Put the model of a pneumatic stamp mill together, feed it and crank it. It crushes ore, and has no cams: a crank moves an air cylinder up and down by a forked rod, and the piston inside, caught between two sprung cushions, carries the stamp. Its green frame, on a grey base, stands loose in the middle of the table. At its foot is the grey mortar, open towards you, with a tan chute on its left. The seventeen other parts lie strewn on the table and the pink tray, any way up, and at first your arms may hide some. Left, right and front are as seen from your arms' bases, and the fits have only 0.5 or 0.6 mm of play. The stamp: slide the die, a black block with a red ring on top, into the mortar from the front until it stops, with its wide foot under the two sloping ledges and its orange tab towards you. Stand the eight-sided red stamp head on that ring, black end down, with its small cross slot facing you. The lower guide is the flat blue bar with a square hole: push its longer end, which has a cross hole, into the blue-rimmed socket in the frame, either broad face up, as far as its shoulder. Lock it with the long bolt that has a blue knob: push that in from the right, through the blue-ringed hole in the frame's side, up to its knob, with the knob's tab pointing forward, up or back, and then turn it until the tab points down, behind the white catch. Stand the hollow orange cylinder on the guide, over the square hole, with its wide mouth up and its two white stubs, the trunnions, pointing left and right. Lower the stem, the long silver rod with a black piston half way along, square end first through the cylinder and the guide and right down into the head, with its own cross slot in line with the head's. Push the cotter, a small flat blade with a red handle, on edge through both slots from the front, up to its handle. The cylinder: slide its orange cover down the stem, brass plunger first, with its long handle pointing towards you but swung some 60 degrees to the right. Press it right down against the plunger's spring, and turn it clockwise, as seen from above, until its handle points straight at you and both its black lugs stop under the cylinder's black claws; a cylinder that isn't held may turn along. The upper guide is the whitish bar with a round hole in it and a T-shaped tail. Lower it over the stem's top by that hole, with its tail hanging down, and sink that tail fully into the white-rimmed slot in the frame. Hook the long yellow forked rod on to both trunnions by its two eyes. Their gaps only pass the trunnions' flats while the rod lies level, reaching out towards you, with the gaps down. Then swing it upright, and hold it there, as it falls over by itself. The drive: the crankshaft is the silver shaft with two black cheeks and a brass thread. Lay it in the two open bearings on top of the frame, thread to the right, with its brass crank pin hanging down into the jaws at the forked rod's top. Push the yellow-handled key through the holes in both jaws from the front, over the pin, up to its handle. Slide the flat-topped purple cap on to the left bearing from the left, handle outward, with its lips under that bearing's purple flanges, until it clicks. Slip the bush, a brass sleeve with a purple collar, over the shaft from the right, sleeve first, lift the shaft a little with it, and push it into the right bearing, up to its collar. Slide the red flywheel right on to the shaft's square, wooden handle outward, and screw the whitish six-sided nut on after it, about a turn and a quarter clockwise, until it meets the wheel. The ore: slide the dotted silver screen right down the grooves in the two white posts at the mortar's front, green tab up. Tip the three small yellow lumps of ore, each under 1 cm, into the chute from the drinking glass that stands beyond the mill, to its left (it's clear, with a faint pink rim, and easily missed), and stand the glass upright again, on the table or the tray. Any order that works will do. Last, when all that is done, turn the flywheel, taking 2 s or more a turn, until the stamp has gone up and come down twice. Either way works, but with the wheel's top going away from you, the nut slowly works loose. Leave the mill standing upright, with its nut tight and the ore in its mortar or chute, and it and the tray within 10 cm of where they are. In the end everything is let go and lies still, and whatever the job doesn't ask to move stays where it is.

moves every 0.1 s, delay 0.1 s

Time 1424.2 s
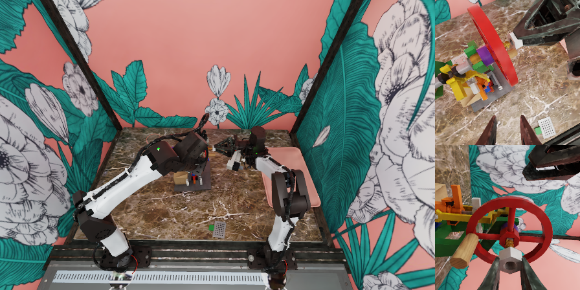C551 R497667373400496492505401487022 L487655351525584548589498455028

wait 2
R498500500
R495500500
R494500500
R493500500
R496499501
R497499501
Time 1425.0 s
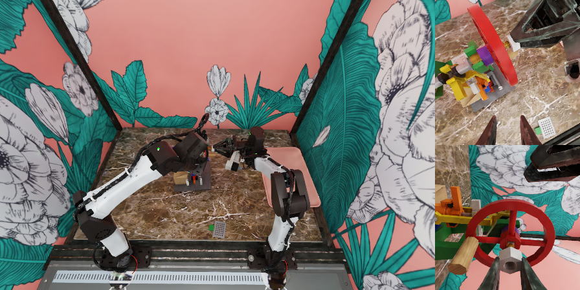C551 R496668373400496492505401487022 L487655351525584548589498455028

R497499501
R497499501
R497500501
R497499501
R497499501
R497500501
R497500501
R497500501
R497500501
R497500501
R497500501
R498500500
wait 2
